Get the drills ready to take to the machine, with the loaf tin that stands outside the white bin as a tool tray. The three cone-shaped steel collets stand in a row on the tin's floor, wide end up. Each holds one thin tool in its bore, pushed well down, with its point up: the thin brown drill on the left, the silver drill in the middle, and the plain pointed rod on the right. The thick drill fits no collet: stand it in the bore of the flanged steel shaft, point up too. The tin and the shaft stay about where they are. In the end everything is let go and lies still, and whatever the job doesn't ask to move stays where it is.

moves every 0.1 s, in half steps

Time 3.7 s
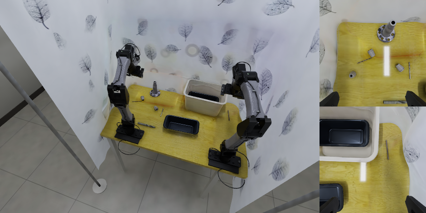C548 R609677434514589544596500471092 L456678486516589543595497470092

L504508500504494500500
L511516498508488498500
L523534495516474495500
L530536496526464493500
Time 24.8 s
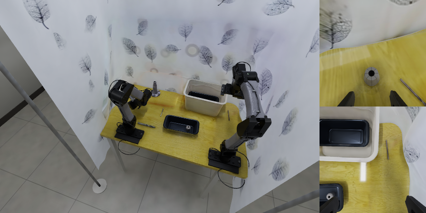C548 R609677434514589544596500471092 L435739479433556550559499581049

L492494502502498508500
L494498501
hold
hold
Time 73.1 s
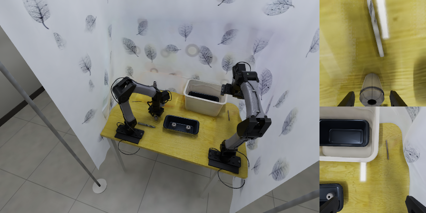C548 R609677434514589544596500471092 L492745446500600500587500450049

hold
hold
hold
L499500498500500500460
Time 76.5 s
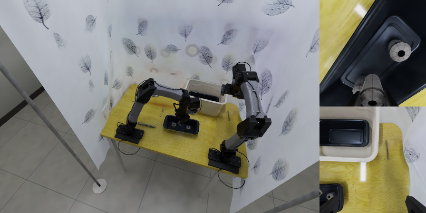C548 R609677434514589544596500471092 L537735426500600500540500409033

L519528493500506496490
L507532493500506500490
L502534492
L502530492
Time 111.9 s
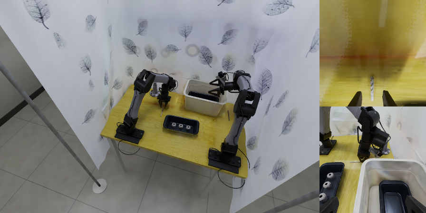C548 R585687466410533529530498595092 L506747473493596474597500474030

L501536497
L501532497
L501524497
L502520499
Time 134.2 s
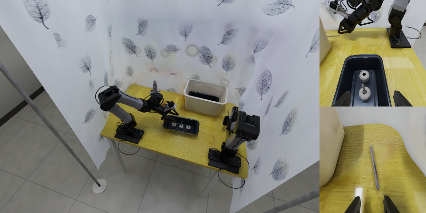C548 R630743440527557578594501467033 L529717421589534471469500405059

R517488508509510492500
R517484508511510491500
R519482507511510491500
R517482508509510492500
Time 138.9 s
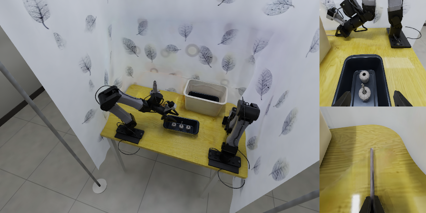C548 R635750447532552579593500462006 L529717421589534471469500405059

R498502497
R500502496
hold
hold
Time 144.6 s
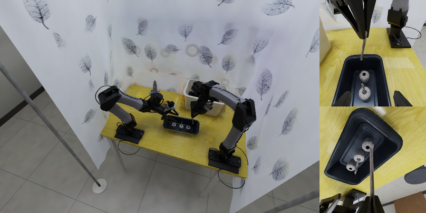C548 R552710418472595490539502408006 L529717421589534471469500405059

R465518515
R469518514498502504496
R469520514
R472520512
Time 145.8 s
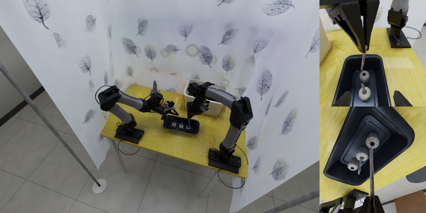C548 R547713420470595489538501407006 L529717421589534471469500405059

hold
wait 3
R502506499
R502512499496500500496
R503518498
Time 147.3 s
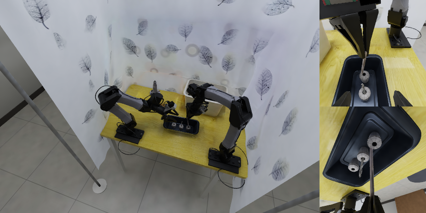C548 R546716420469594489538501407006 L529717421589534471469500405059

R509514495
R510514494
R509510495
R505506497
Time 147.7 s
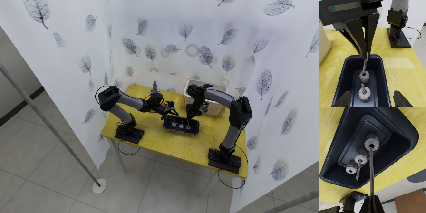C548 R546717419470594487538500407006 L529717421589534471469500405059

hold
hold
hold
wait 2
R502500503
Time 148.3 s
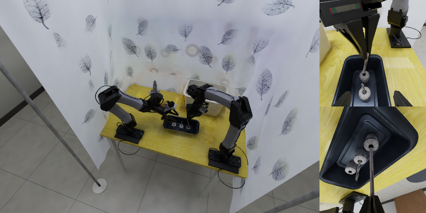C548 R546718419470594487538499407006 L529717421589534471469500405059

R502502503
hold
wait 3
R500502500498500501496
R500504500
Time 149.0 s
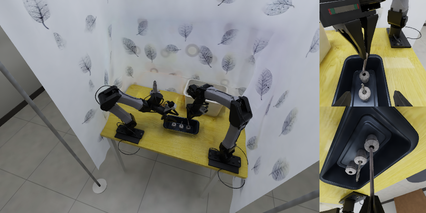C548 R547718419470594487538499407006 L529717421589534471469500405059

R500506500
R500508500
R500508500
R500508500
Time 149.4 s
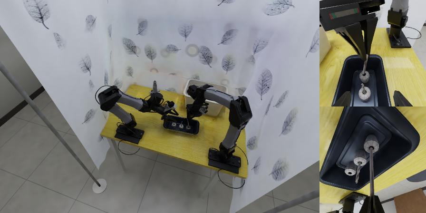C548 R547719419469594486538499408006 L529717421589534471469500405059

R499508498
R498506497
R496504498
R495506496
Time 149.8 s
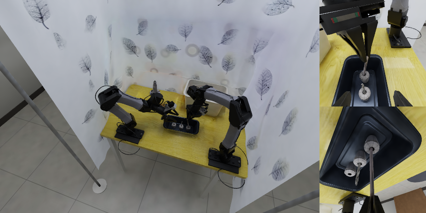C548 R547720419469594486538499408006 L529717421589534471469500405059

R496506498
R496506498
R496504498
R496502498
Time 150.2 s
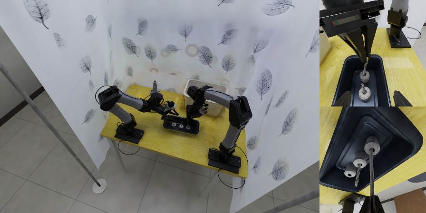C548 R546721419469594486538499408006 L529717421589534471469500405059

hold
hold
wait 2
R502498499496498509496
R506496501494494520496
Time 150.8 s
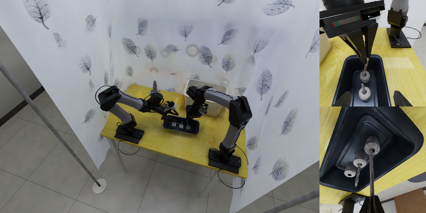C548 R546721419468594486538499408006 L529717421589534471469500405059

R511496503490494530496
R517494504489494532496
R520498509490496530496
R522502512493498528496
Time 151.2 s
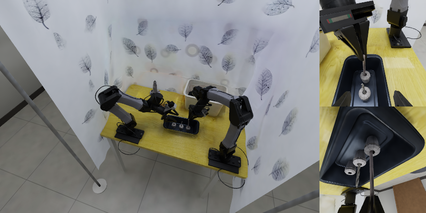C548 R549721421456588481537498407006 L529717421589534471469500405059

R515502509495498519496
R509506506498496513496
R499508503501496509496
R499512503502496508496
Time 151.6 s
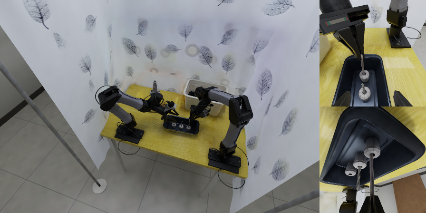C548 R551723421453586479537498407006 L529717421589534471469500405059

R501514502502498508496
R500514504501498506496
R500514504501498506496
R500508504501498506496
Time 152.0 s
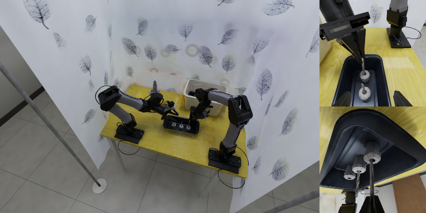C548 R551726421453585479538498407006 L529717421589534471469500405059

R501508502501498506496
R503508501
R503506501
hold
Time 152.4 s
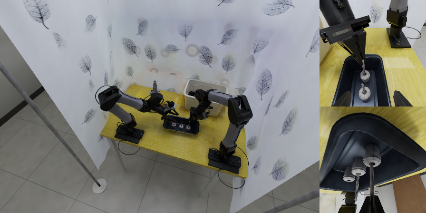C548 R551728421452585479538498407006 L529717421589534471469500405059

hold
hold
hold
hold
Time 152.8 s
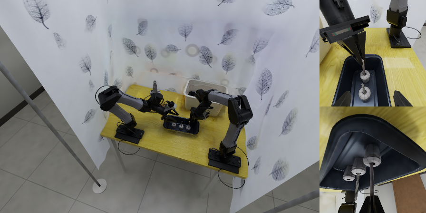C548 R551728421451584479538499408006 L529717421589534471469500405059

hold
R501500502500500500522
R501500502499500498522
R501500502499500498516
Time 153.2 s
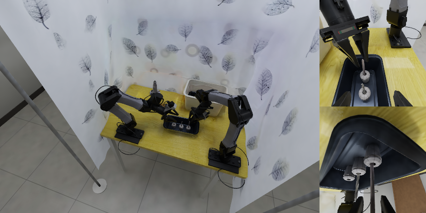C548 R551728421450584479539499408025 L529717421589534471469500405059

hold
hold
hold
hold
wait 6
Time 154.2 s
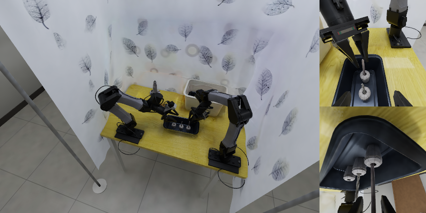C548 R551728421450584478539499408026 L529717421589534471469500405059

hold
hold
hold
hold
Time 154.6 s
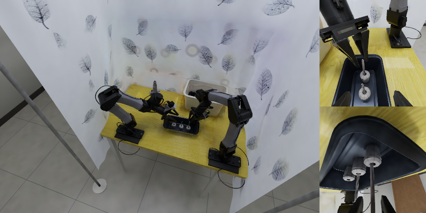C548 R551728421451584478539499408026 L529717421589534471469500405059

hold
hold
R503492501 L498504501500500507500
R507484500 L498508501501498513500
R514472501507490496500 L494514501502494529500
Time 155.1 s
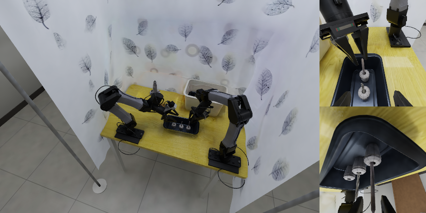C548 R552727421451584478539498408026 L529717421588537471469498405059

R523464500512482493500 L490518504504490540500
R524460501520470487500 L480524505507492550500
R524462501527462486500 L465534505509494553500
R522468498530458484507 L439544523510496555495
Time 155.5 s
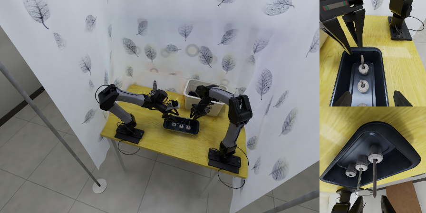C548 R554722424458589481549504413027 L529717421581552473471495404059

R520472495529456482507 L417554537510498558495
R513478490524464485500 L422548534508500547500
R509474492523466488508 L421540544507498542493
R510472496524466490508 L422536548508500540493
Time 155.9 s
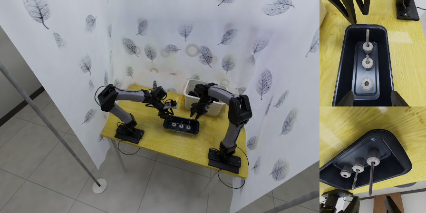C548 R556720423468593482563507422037 L520721428570568477474494404051

R507468500527466490505 L422532557508498540500
R506464501527464490509 L421532558506498541492
R507464500529464489509 L418534553506500543492
R507464500529464489505 L416532554505498542500
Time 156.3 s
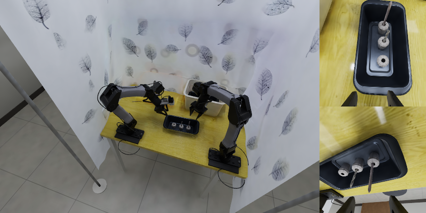C548 R557718424476596487574510434048 L512724439560578483480495402042

R507464500529464489509 L416530554505498542493
R507462503529464489509 L413530554503498543493
R507462503527464490505 L414530551501498544500
R508462505528464488500 L413530549501498544493
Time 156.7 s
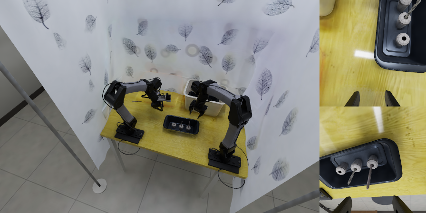C548 R558715425483598492584510447056 L503726452549587490486497401034

R508462505528464488500 L410528548500498545493
R508462505528464488500 L412526547500498545500
R508460505528464488500 L410526548500498545500
R509460506528464488500 L408526545498498546500
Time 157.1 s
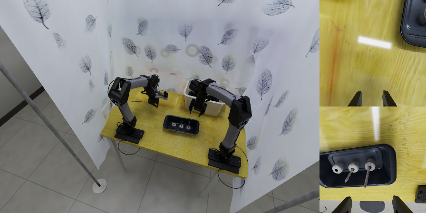C548 R558712426490599498592508462056 L494729463534594495490499400030

R509458506528464488500 L409524542497496544500
R509458506528464488500 L409524542495496545500
R507458507528464488500 L408522541495496545500
R507458507528464488500 L408522541493496546500
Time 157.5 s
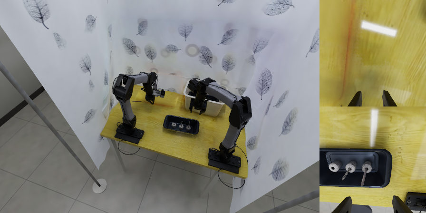C548 R559709427496600505597504477056 L484732475519598500495501400030

R504460507528466488500 L404520538493496546500
R500460504527470490500 L404520538493496546500
R498460504526472493500 L404520535492496547500
R499464506521480496500 L407518532491494546500
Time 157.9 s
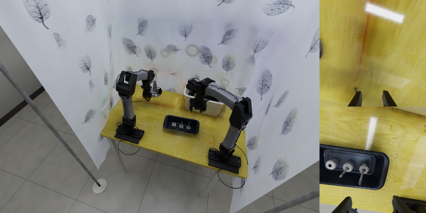C548 R559707427501599511600500490056 L474735486503600504499504400030

R500470507518486498500 L411516527490494544500
R500474507514492501500 L417512518489496540500
R499476503513492502500 L425510508487496536500
R498478504514494503500 L437508497487498532500
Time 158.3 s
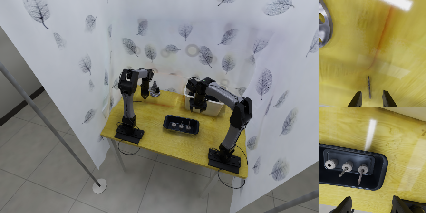C548 R559706427502599513600499493056 L467737494490599506503507400030

R498478504514494503500 L445508491485498528500
R498480504512496504500 L450508488482498525500
R496488505509498504500 L455510488483498522500
R496496505 L456510485483498522500
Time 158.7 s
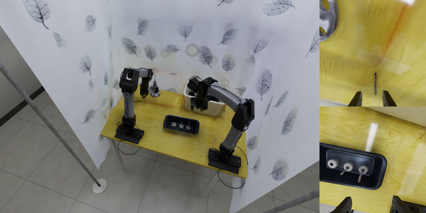C548 R560703427501599517600500495056 L464738497485599507504507400030

R494502506 L456508482483498522500
R496504505 L458508486483496522500
R498504504 L458508486482496520500
R497504502 L461506479481496519500
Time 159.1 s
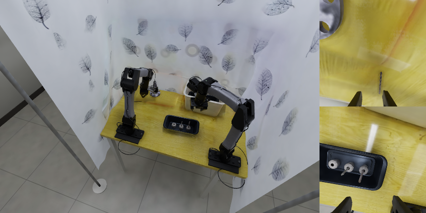C548 R559703427500598518600500495056 L463739500481598507505508400030

R498504501 L463504471482498516500
R500504500 L466502467482498516500
R502504499 L467502466482498516500
R501504497 L467502466483498515500
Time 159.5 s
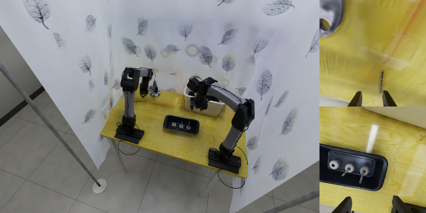C548 R559703427500598518600501495056 L462739500480598506505507400030

R501504497 L467502466482498513500
R501504497 L473502467484498512500
R501504497 L479504470485498509500
R502504499 L489502479488500507500
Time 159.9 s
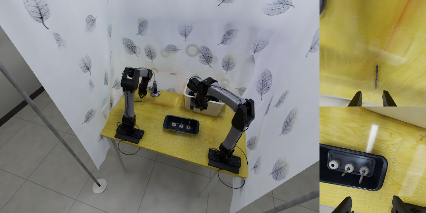C548 R559703427500598518600501495056 L459740497475597501506502400030

L494500487493500504500
L499498494
hold
hold
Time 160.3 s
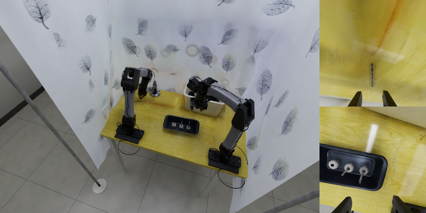C548 R559703427500598518600500495056 L458740496473596499505500400030

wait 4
L500514504
L500528507503500498500
L498540508
L496552505
L494554501
L495544503
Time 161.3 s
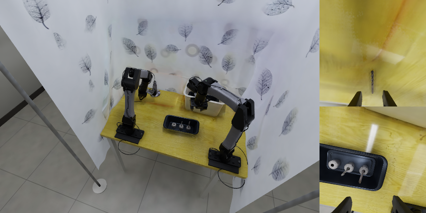C548 R559703427500598518600500495056 L458744496473596499506500400030

L496538505
L495536503
L493538500
L492540498
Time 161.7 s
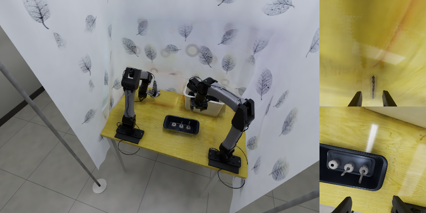C548 R559703427500598518600500495056 L458747496474596500506501400030

L493540497497500499500
L493536497
L494530499
L494524499
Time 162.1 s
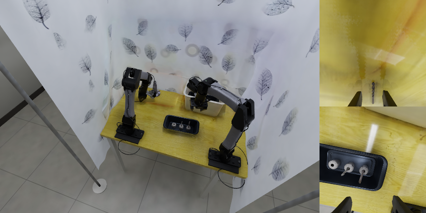C548 R559703427500598518600500495056 L457749496473596499506500400030

L496522498
L495522496
L495522496
L496518498
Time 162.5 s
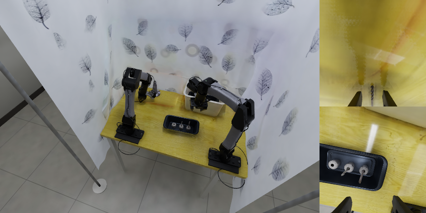C548 R559703427500598518600500495056 L457751496473596498506500400030

L500510500
L501504502
hold
hold
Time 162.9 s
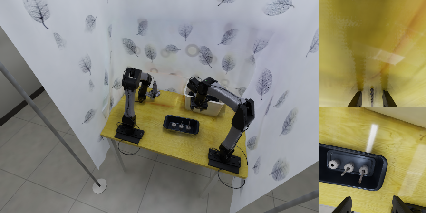C548 R559703427500598518600500495056 L456751496473596498506500400030

L503502501502500499471
L503502501502500499471
L502498503503500498489
L503498505
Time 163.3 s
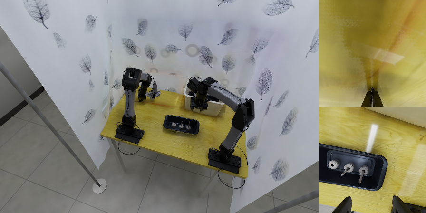C548 R559703427500598518600500495056 L456751495473596497505498400004

L503498505
L503498505
L503498505
L503498505
L503500505
L503498505
L502498503
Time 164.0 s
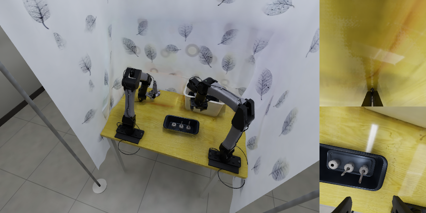C548 R559703427500598518600500495056 L456751495473596498505499400004

L502498503
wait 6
L504488500501500497498
L506476494498500497498
L532452468494504483498
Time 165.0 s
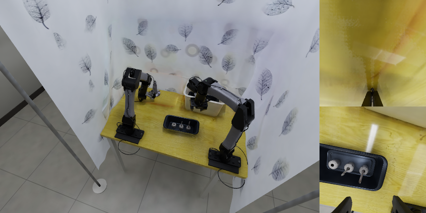C548 R559703427500598518600500495056 L457751496474597499505501400004

L558426441488508470498
L572416423485510465498
L574422407481512465498
L571440398474512469498
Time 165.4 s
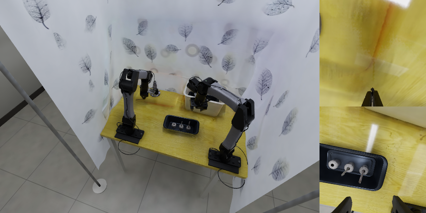C548 R559703427500598518600500495056 L466740491491600503502503400004

L548462410473510479498
L547462412475508478498
L551458412476508477498
L561450404479508473498
